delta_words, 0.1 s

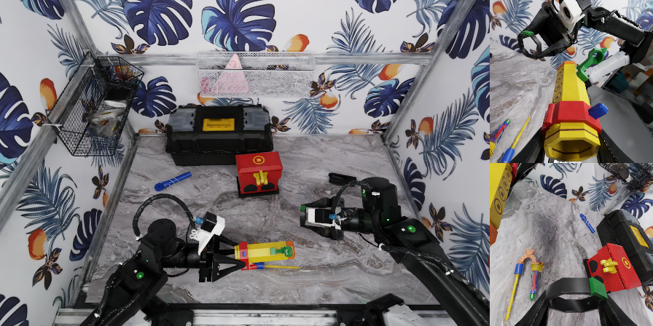R 158 639 336, -85 43 32, 10 -46 88, 48. L -17 640 230, 99 12 2, 7 -44 -90, 48. Camera 900, 0 78 63, 100 0 0

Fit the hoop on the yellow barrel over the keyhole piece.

R left 10 up 17 near 46 tipaway 23 ccw 13 tipleft 5 close 44 L right 0 close 11
